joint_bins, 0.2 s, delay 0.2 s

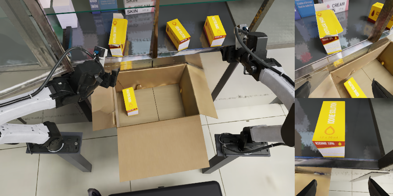R joints 8 73 48 -11 -1 -1, 382 -338 195, 81 15 -57, 18 -98 0, 71. L joints -55 61 43 -14 -29 -18, 254 175 224, 82 -34 -46, -37 -93 3, 85. Camera -257 23 976, 45 -1 -89, 1 -100 1

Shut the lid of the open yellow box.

127 122 127 121 127 128 245 128 128 128 128 128 128 240
